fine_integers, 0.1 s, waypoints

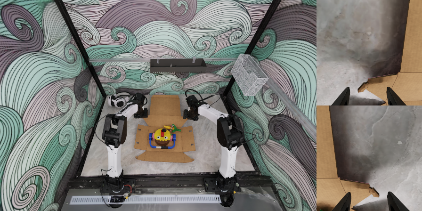R 449 -165 62, 34 8 -94, -9 -99 -12, 50. L 467 186 60, 31 -11 -94, 1 -99 12, 50. Camera -128 62 890, 65 0 -76, -1 -100 -1
44875,-16464,6189,-29878,1724,-5250,4986,46661,18617,5978,29842,428,4789,5010

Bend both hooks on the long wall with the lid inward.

44636,-16544,5831,-29919,1874,-5145,5044,46581,18604,5887,29897,395,4749,5004
